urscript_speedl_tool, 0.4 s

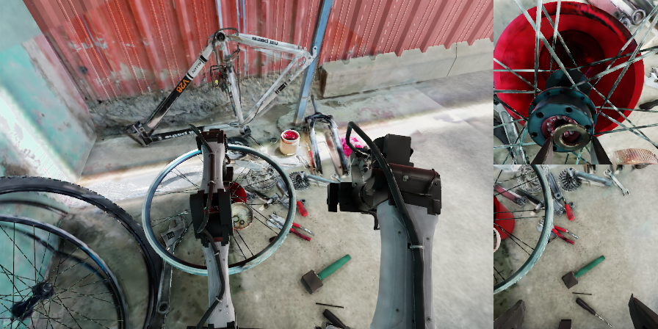R 241 501 335, 2 87 48, 100 1 -6, 92. L -119 707 540, -2 100 3, 100 2 -1, 31. Camera 924, -2 73 68, 100 3 0

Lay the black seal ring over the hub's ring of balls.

speedl(in_tool([0.000, 0.000, 0.000, 0.00, 0.00, 0.00]), a=5) # right
rq_move(0) # right
speedl(in_tool([0.003, -0.001, -0.003, 0.00, 0.01, 0.00]), a=5) # left
rq_move(175) # left
